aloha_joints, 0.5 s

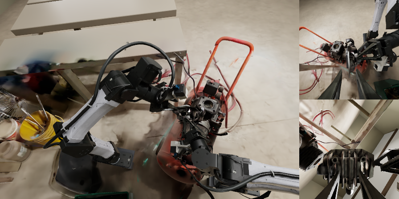R joints 89 57 43 -9 63 -105, 157 -48 746, 90 40 -17, -11 58 81, 40. L joints -45 84 106 -72 28 35, 189 16 822, 9 -73 -67, -99 -4 -9, 30. Camera -86 8 1343, 47 18 -87, 20 -98 -9
[-0.782, 1.461, 1.853, -1.258, 0.484, 0.614, 0.32, 1.547, 0.989, 0.756, -0.156, 1.103, -1.835, 0.44]

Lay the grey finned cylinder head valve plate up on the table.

[-0.806, 1.455, 1.795, -1.195, 0.454, 0.570, 0.31, 1.547, 0.989, 0.756, -0.156, 1.103, -1.835, 0.00]
